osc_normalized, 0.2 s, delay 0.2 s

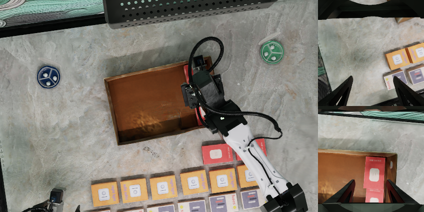R 509 -94 98, 49 11 -86, 16 -99 -4, 70. L 205 344 117, 44 -15 -89, -31 -95 1, 90. Camera 406 35 1273, 4 -1 -100, -14 -99 0

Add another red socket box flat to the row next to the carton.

[0.001, -0.007, -0.031, 0.002, 0.004, -0.004, -0.51, 0.000, 0.000, 0.000, 0.000, 0.000, 0.000, -0.96]
